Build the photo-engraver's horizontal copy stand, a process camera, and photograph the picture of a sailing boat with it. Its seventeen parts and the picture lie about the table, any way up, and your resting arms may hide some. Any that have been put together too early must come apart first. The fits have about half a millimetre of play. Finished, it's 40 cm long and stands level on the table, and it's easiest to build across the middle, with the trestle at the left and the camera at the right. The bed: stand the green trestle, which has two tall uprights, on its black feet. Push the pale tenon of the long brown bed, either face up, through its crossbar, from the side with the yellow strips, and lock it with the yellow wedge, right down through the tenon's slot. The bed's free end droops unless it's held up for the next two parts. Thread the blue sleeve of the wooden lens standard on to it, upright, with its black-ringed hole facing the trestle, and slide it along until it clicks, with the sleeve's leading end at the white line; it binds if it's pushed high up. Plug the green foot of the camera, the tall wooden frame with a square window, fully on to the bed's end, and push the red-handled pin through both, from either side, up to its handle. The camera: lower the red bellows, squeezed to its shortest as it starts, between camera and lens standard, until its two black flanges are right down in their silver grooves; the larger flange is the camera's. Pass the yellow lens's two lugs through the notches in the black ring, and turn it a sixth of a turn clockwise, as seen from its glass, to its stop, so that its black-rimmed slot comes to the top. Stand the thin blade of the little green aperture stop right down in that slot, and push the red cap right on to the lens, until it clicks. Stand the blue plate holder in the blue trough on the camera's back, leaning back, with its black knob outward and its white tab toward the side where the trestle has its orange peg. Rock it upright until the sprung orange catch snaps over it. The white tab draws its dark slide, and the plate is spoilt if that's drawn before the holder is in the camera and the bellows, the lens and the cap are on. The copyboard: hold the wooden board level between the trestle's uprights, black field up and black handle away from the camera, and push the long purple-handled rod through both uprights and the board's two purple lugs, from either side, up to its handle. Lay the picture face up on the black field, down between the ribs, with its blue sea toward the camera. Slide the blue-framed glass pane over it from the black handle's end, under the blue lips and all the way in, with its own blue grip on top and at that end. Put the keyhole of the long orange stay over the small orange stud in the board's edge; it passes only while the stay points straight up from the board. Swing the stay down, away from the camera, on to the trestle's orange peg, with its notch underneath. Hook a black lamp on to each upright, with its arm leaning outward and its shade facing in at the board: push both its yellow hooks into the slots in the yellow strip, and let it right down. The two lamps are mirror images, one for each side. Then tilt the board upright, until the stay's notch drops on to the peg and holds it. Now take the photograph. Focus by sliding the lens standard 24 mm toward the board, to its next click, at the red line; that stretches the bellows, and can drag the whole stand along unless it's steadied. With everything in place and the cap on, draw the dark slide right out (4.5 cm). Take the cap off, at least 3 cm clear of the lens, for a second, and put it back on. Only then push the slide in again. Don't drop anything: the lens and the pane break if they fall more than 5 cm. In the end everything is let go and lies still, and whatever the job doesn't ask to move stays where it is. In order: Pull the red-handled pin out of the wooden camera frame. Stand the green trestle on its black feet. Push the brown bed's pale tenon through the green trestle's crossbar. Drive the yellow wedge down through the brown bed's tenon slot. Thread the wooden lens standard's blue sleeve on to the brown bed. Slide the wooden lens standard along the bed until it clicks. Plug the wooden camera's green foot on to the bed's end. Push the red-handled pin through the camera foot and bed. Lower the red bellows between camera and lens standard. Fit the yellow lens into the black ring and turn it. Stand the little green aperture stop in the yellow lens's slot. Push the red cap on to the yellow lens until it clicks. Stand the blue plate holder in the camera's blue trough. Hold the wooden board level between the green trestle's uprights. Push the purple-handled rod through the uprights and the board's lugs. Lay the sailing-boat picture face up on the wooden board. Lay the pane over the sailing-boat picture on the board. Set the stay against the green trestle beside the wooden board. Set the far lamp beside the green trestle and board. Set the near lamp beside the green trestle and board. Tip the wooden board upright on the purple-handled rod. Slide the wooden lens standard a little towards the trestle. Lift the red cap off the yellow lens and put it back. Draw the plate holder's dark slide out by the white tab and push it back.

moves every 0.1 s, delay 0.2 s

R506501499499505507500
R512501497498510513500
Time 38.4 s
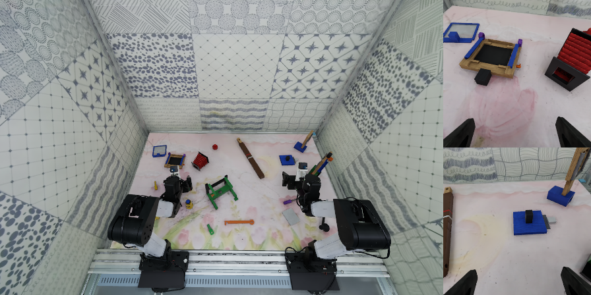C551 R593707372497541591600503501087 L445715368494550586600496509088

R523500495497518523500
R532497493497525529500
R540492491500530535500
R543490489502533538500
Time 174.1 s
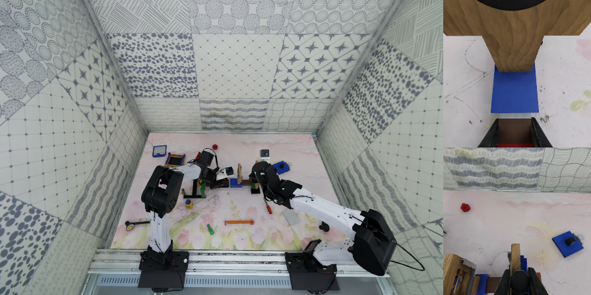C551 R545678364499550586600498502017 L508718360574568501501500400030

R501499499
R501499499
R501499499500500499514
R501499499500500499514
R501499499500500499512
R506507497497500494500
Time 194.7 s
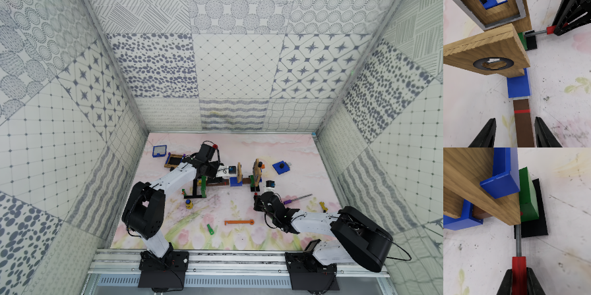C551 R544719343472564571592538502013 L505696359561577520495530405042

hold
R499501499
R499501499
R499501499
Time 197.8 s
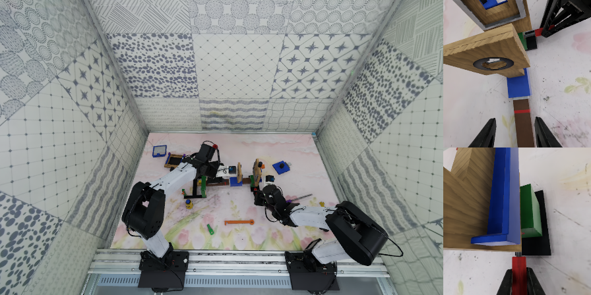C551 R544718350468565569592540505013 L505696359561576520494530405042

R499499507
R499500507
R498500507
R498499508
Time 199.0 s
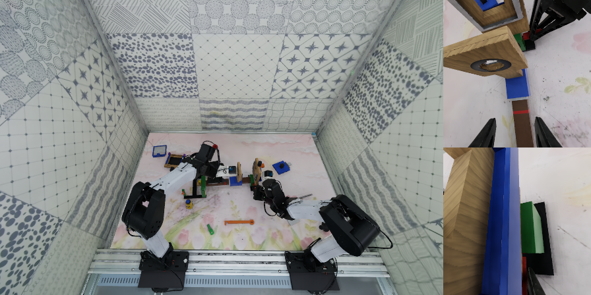C551 R544718356467565569591540506013 L505696359561576520494530405042

hold
hold
hold
hold
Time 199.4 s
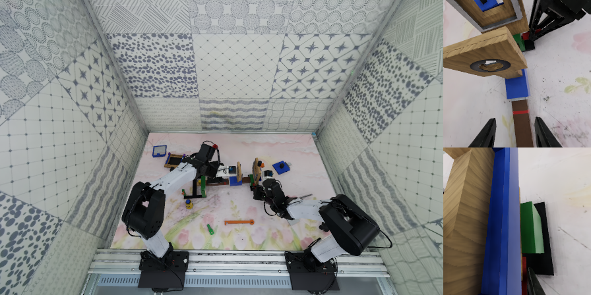C551 R544718356467564569591540506013 L505696359561576520494530405042

R500499499
hold
R501499498
R501499498
R501499498
R501499498
R501499498
R501499498
R501499498500500500514
R501499499500500500507
R501499498500500500505
R501499499
R501499499
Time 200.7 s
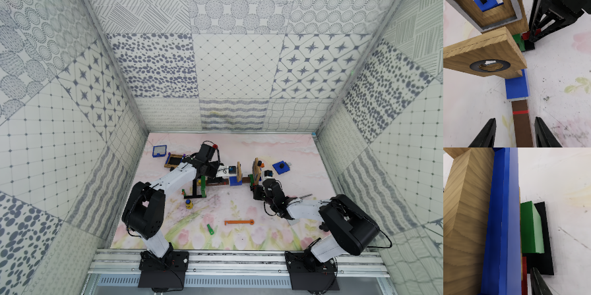C551 R544718356467565569591540506020 L505696359561576520494530405042

hold
hold
hold
R500501501
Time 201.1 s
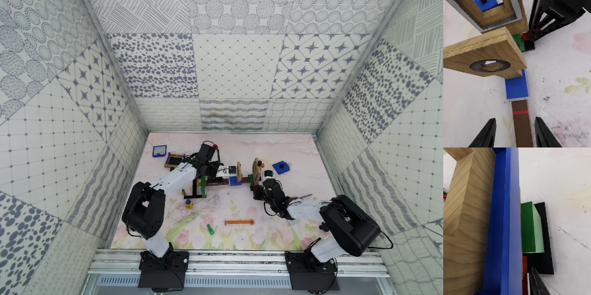C551 R544718356467564569591540506020 L505696359561576520494530405042

R501501495
R501501489500501500500
R502501484
R501499484
R502498485
R503499487
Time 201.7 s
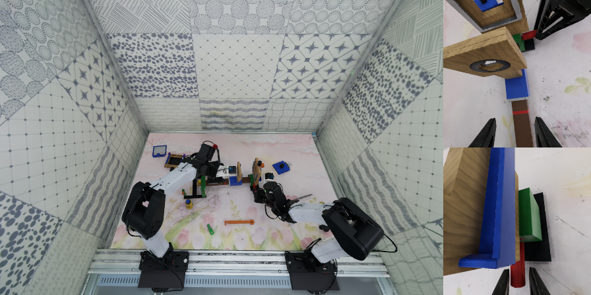C551 R544719351466565568591541507020 L505696359561576520494530405042

R502500490
R502501495500501499500
R502501499
R502500500500501499481
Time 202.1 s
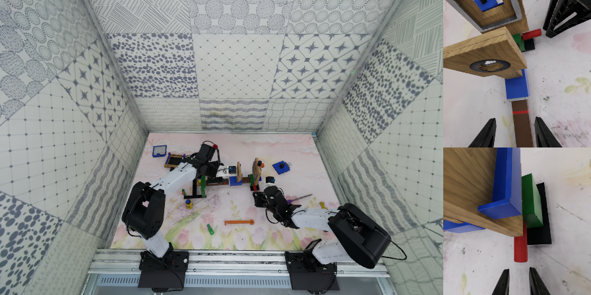C551 R544718347465564568591541507020 L505696359561576520494530405042

R502500501500501499481
R502500501500501499494
hold
hold
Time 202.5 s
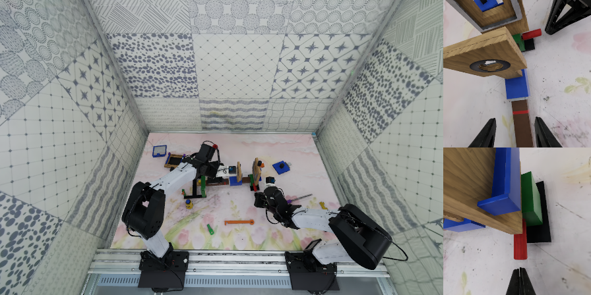C551 R544718346465565568591541507000 L505696359561576520494530405042

hold
R500499502
hold
R499499504
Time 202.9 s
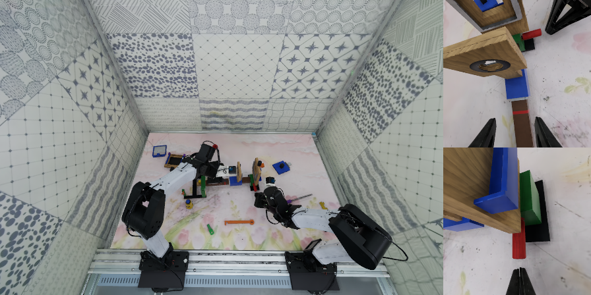C551 R544719346466565568591541507000 L505696359561576520494530405042

R498499507
R497499508
R496499510
R497499511
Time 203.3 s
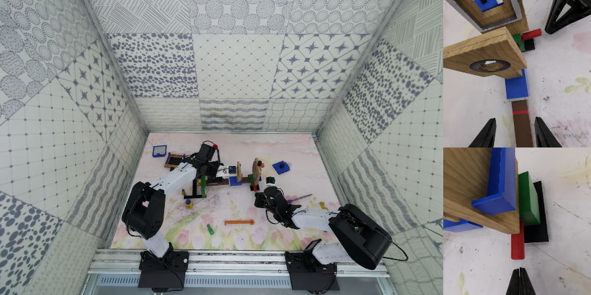C551 R544718347466565568591541506000 L505696359561576520494530405042

R498499510
R497499507
R496500504
R496500503
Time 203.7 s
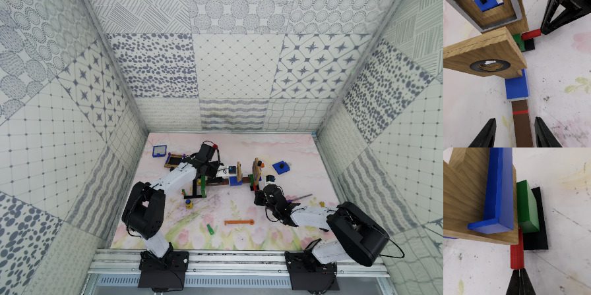C551 R545718349468565569591541504000 L505696359561576520494530405042

R495500503
R496500502
R497499502
R498498502
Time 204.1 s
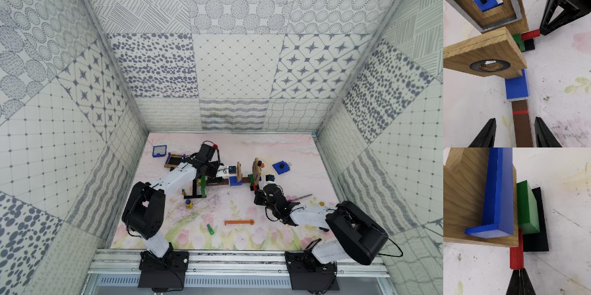C551 R544719349467566568591540506000 L505696359561576520494530405042

R498498502
R499498502
R499498502
R499497502
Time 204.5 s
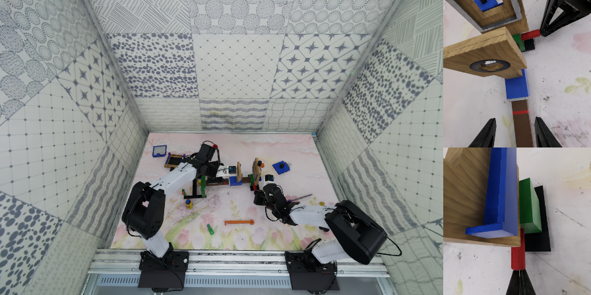C551 R544719349466566567591540506000 L505696359561576520494530405042

R499497502
R499497502
R499497502
R499498501
R499498501
R499498502
R499498501
R499498501
R500498501
R500498501
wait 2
R504499492499499498500 L498497505498497502500
R509499483496499496500 L496493509495493504500
R521492483495497494500 L492482526492485505500
R533490483492496491500 L489477541490477506500
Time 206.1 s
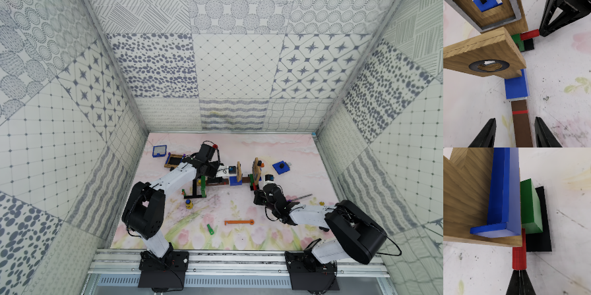C551 R544717350466564568591541507000 L504695359561577520495529404042

R541496490490497489500 L472492551485467506500
R542502496489497489500 L454510554479458506500
R532506497490497491500 L437527551475452506526
R524507495491498493500 L433532548475451506526
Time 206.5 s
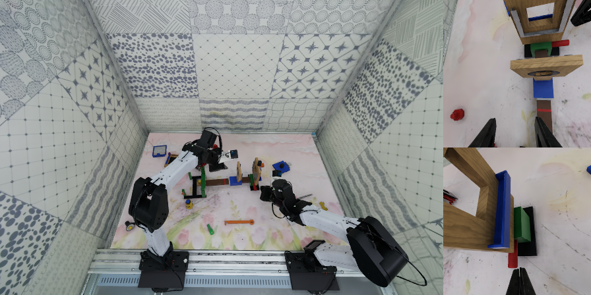C551 R554707353470563571592538505000 L501686375553579530518524405042

R512509490492497495500 L430533540477452506514
R505510487492496497500 L429531535478453506500
R502511486493496498500 L436534519479461508500
R502511486493497498500 L444536505480468511500
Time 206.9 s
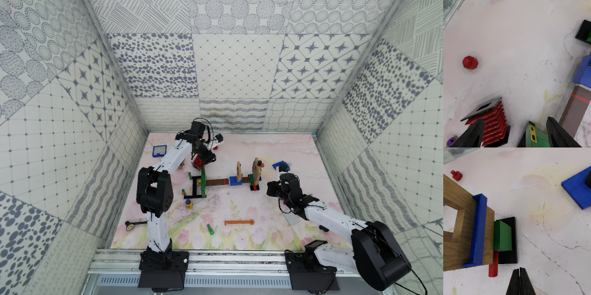C551 R559706355473566570594534504000 L482693390535588533559506420068

R502510487494497498500 L462533494483479510500
R502510487494497498500 L474526492487486509500
R502509489494498498500 L485517495492492506500
R502509491495499499500 L488511498495494504500
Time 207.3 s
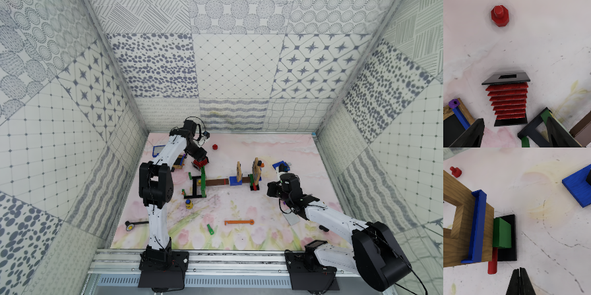C551 R559707354472567568594534505000 L469701392521594526577500436068

R502507494497499499500 L490508500496495503500
R501504497 L491508501497496503500
R501503498 L492508501497496503500
R501502498 L492509501497497503500
